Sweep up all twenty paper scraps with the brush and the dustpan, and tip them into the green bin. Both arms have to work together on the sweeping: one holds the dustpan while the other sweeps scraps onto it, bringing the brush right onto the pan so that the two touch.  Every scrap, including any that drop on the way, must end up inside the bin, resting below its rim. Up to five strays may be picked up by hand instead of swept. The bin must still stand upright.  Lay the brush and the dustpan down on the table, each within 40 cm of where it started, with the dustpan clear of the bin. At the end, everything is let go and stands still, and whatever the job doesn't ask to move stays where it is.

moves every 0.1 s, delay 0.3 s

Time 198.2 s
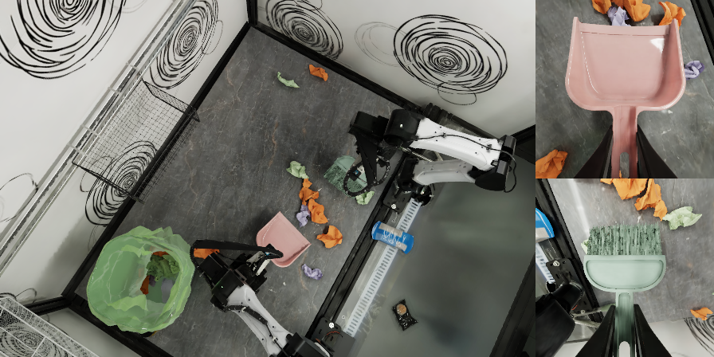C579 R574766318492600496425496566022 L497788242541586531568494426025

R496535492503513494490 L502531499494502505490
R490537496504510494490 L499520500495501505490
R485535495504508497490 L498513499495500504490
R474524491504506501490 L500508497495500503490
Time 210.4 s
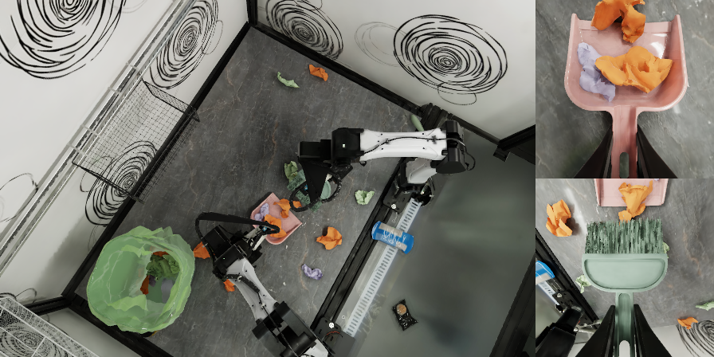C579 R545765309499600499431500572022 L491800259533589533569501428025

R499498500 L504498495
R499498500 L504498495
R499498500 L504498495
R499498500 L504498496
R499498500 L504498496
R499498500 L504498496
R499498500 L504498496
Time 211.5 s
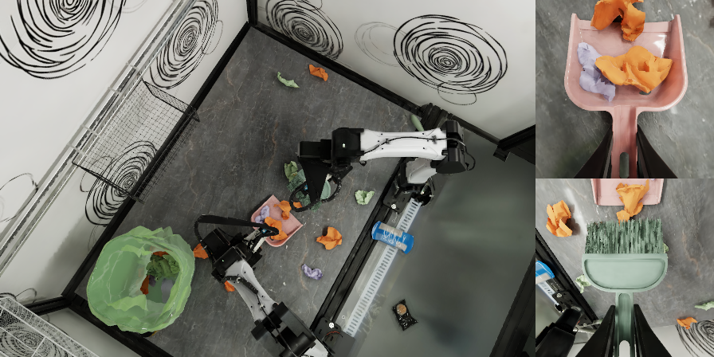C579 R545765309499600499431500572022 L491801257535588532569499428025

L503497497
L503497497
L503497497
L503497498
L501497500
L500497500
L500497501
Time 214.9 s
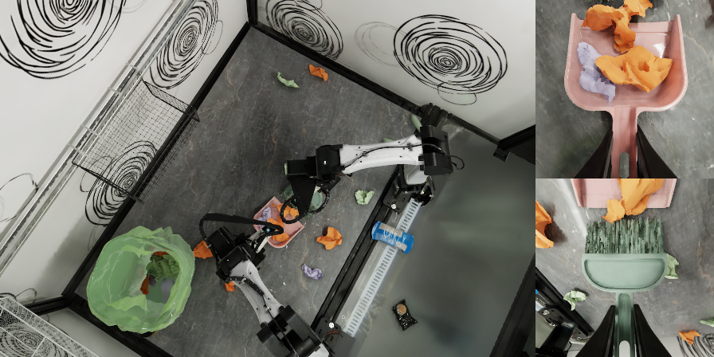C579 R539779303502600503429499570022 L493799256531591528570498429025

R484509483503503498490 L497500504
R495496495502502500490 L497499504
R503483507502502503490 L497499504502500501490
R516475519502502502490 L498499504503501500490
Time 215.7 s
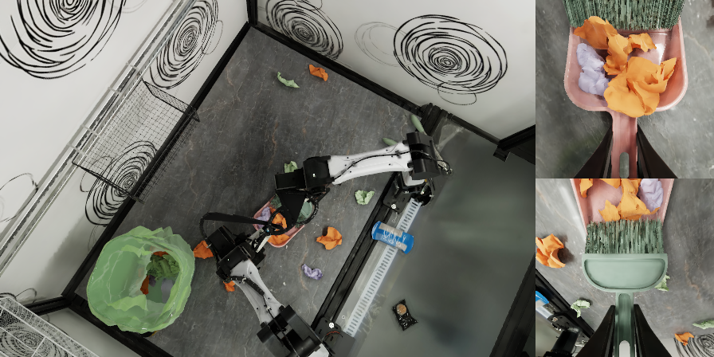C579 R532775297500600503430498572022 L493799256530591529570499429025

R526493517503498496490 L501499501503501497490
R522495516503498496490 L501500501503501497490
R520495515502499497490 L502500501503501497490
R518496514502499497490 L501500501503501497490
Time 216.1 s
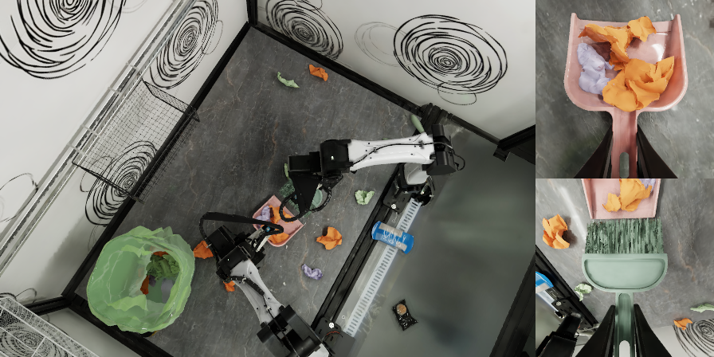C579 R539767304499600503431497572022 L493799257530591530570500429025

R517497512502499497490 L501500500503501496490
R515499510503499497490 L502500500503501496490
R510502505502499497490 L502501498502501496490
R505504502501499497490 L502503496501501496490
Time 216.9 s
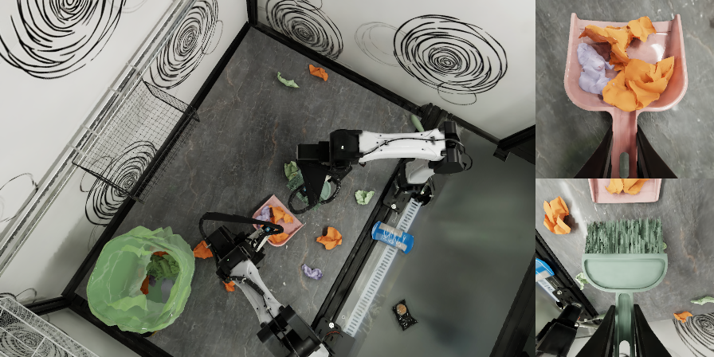C579 R544763309501600503431498572022 L492799257530591530570501428025

R501506501 L503505494499501496490
R501506501 L503505494499501496490
R501506501 L503505494499501496490
R501506501 L503505495499501496490
R501505501 L503504497500500497490
R501504501 L503503499
R501503501 L503502500
R501502501 L503503500
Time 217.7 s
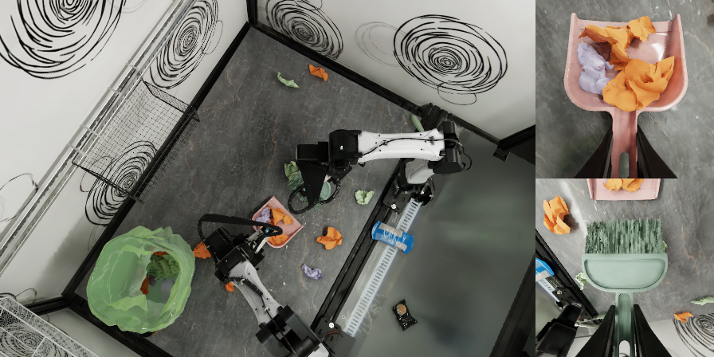C579 R544764309502600503430499572022 L492799256531590530570500428025

R501502501 L503502499
L503502499
L503503500
L503503499
L503502500
L503503499
L503503499
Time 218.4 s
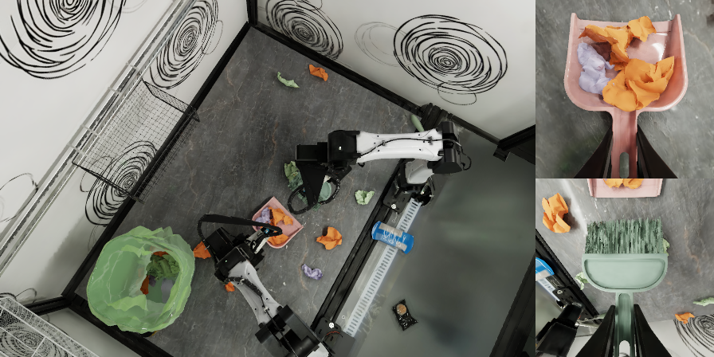C579 R545765309503600503430500572022 L492800256531590530570499428025

R495501510500507500490 L507500497506501493490
R490503519499513501490 L511497494513501489490
R486503527499519501490 L515493488517499484490
R481500531499523503490 L518487488520497482490
R479496531499524505490 L513468494518493488490
R478494531499524506490 L508452500516489494490
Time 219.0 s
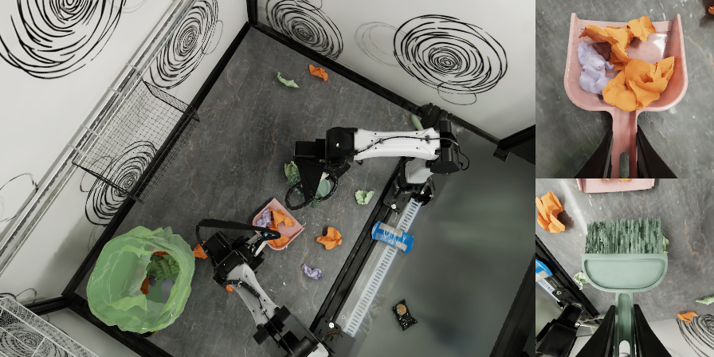C579 R544767312504600503435501576022 L493801253537587533570498428025

R483494523498519505490 L504451506513490498490
R483495522498519505490 L500450504509487499490
R482496523498521505490 L498455499505485498490
R483495520498519505490 L499464496503486497490
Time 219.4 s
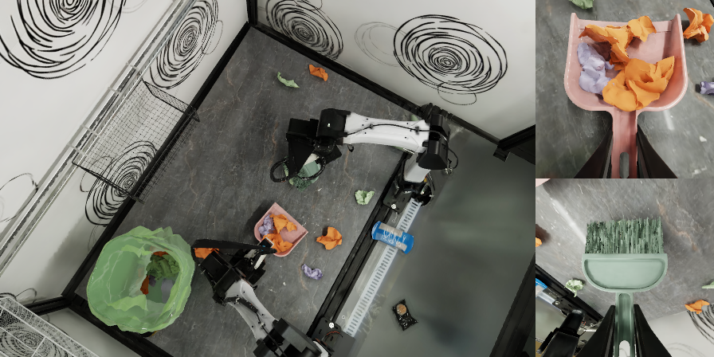C579 R540767324503600502454499589022 L496795249542578547575500434025

R483496522498519505490 L496461496503485498490
R484495522499519505490 L493459496502484499490
R484495521499519506490 L491460497502485500490
R484495524499521506490 L488455496502484501490
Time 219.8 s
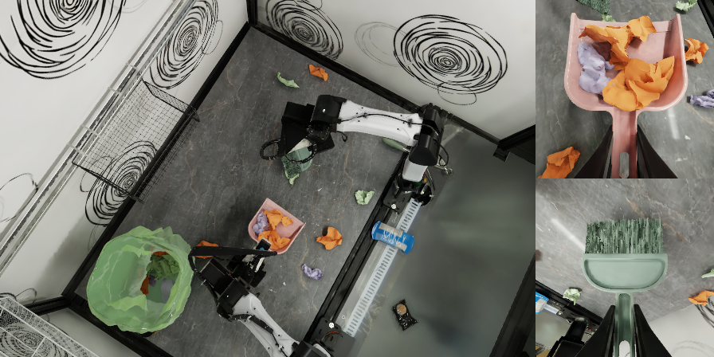C579 R536768332502600502470499596022 L494783249533576556582505444025

R483495526499522506490 L484452495502482503490
R483495524499520506490 L486457495502483503490
R484496524499520505490 L485456493502483503490
R484496525499521505490 L484455492502482502490
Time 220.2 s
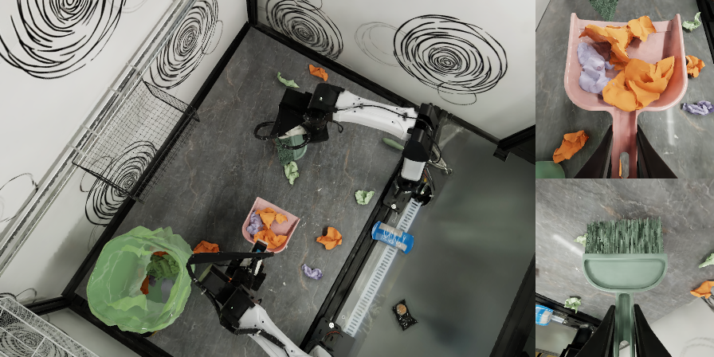C579 R534768339500600502488498599022 L492772247526575561589506456025

R485495522499519505490 L484459493502483502490
R486496524500521505490 L483456491502482503490
R486496525501522506490 L483454490502481503490
R486495522501519506490 L483458491502482503490
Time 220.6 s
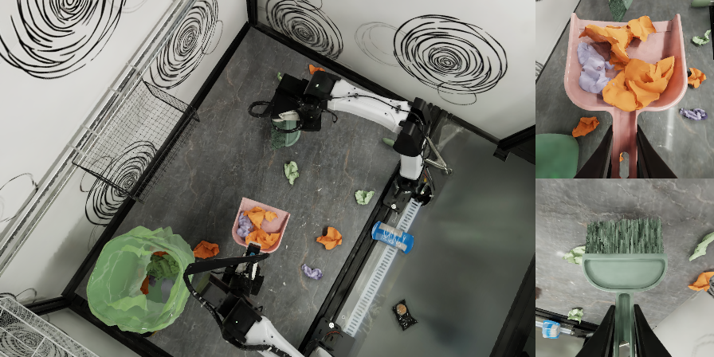C579 R530768348497600503507498600022 L488760245515574565595507470025

R486496526502520506490 L481456489503481504490
R486496529504522507490 L479456488503480504490
R486496527504520507490 L480460488502482504490
R486496529505521507490 L476458487503481505490
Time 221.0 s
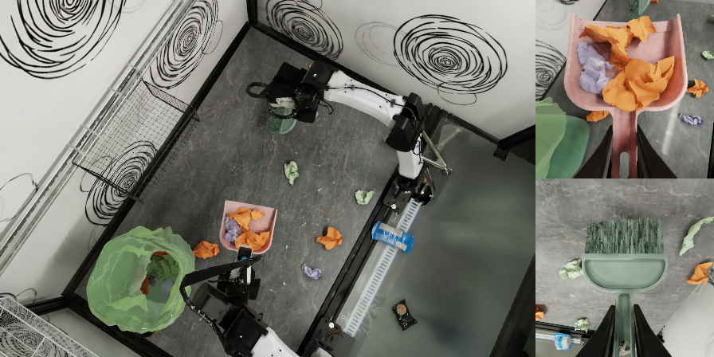C579 R528769355496600504525498597022 L484749243504574567599508485025

R485495532506522507490 L474459485502480505490
R485495529506520507490 L476464486502482505490
R486495530505521507490 L472465485501481506490
R485495531505522508490 L468468483500480505490
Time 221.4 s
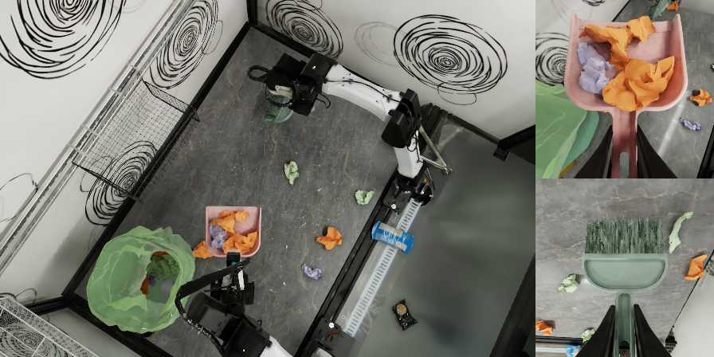C579 R526770362493600506542497591022 L479740239492574567600509502025

R485494528505520508490 L469472485500482505490
R486496529506521508490 L465474483500481506490
R485497530507522508490 L463477480499481506490
R485496528508520508490 L465477482499483507490
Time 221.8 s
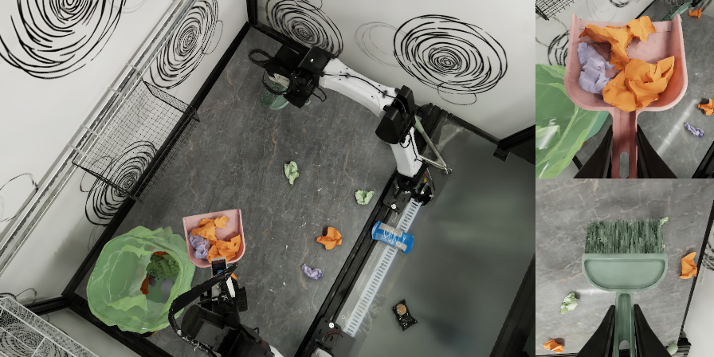C579 R524770370492599511558496581022 L472731235479573565598512518025

R484497530509521508490 L462476479498483508490
R484497531510522508490 L462477478497483509490
R484495530509520508490 L465479479497484509490
R484496531510521508490 L463480477495484510490
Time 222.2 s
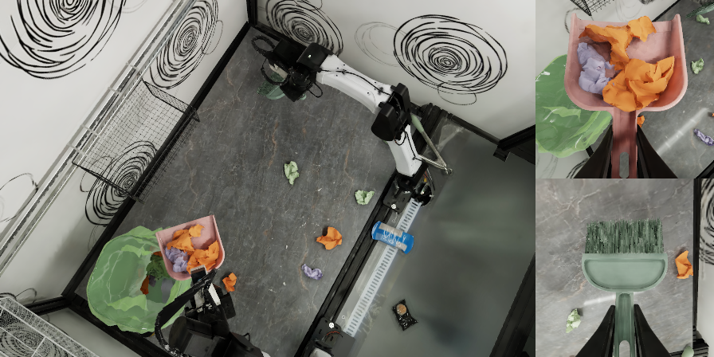C579 R522772376491598516572496570022 L463726229467574559593515533025

R485496533510523509490 L461480474494485511490
R486495530510521508490 L463481476494487511490
R486497530510520508490 L462482473492487512490
R486499530509520508490 L462483472490487512490
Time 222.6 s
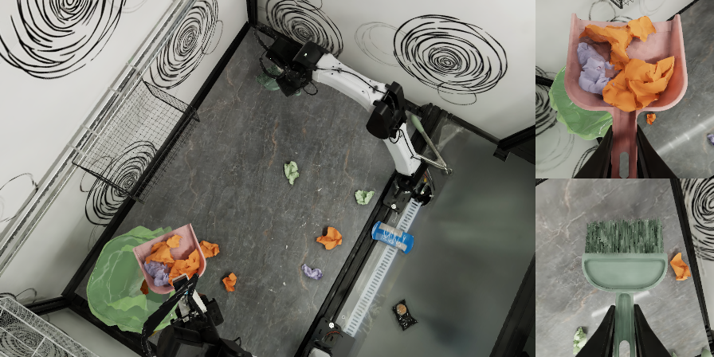C579 R519774382492597522583494556022 L454723223457575550588521544025

R487500529509519508490 L462482472490488513490
R489512523506515506490 L460481469487488515490
R492523517502511504490 L459481467484488516490
R493521513501508504490 L465480473486490515490
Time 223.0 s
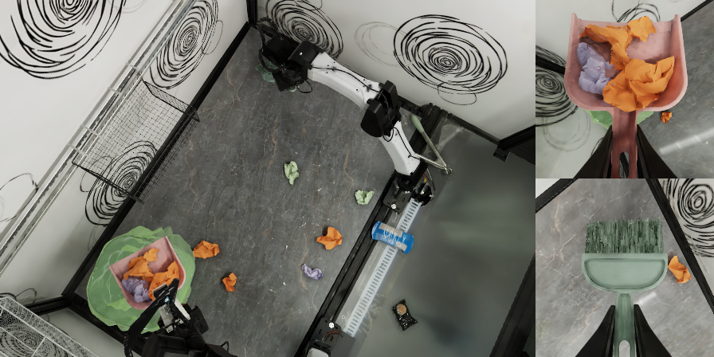C579 R517777388493596528591495541022 L445721216448576538581529551025

R494523509500506503490 L466478477483492516490
R494522506500504504490 L467475480481494517490
R493504500501503505490 L468468485478496520490
R493488495501502507490 L471466489477497521490
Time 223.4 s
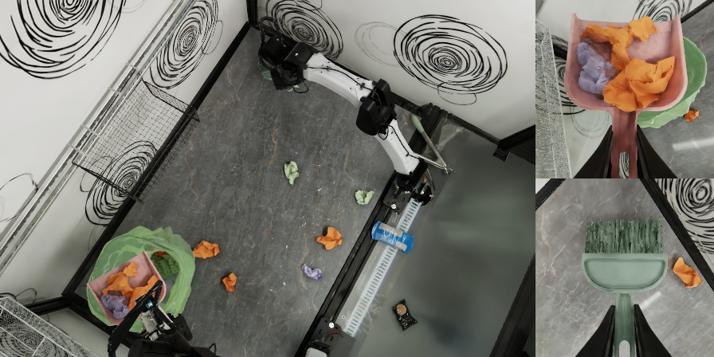C579 R516784391495596529594495533022 L435720208440577523574542552025

R496476483498502506490 L476463495476499521490
R504474470493502503490 L479460501476501522490
R504474472493501502490 L482463501483500520490
R506473465491501501490 L485463503483500519490
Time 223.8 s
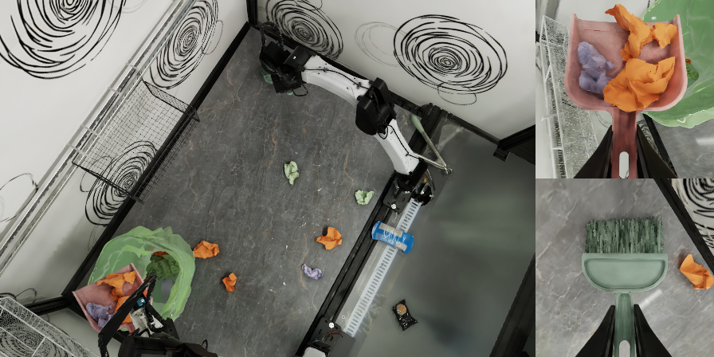C579 R517789390496596527595495532022 L429716204432573507569560541025

R509472461490501500490 L486460505483500520490
R509473466491502500490 L487462506486500519490
R511474462491502500490 L489460509485500519490
R513475459491502500490 L490458509484500520490
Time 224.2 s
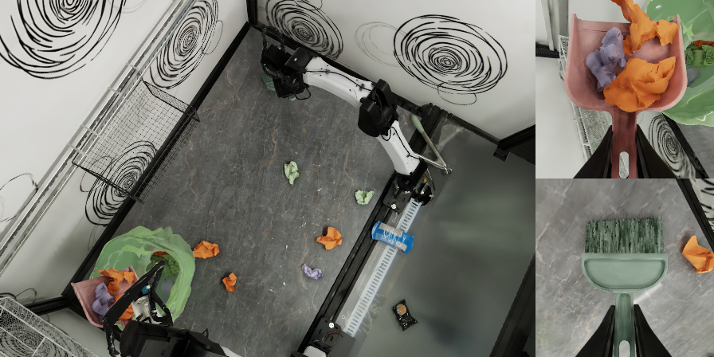C579 R519786382498598519595495532022 L426712205426567497565572523025

R510477466493502501490 L491461507487499518490
R511477462493502501490 L493461509485500518490
R511479461493502501490 L494461508483499518490
R509481467495502501490 L494464507487499517490
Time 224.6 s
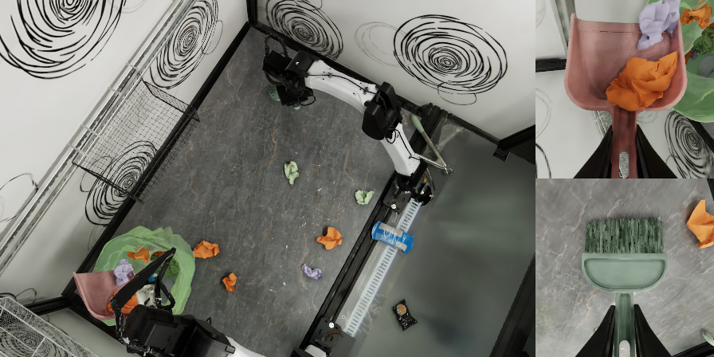C579 R523783372502600509594495533022 L426708209421560490560580506025

R507480466496502502490 L496466509485498516490
R507481464496503503490 L496469508482497515490
R511484458497503503490 L498470510479497514490
R510484456498503505490 L499471511477498514490
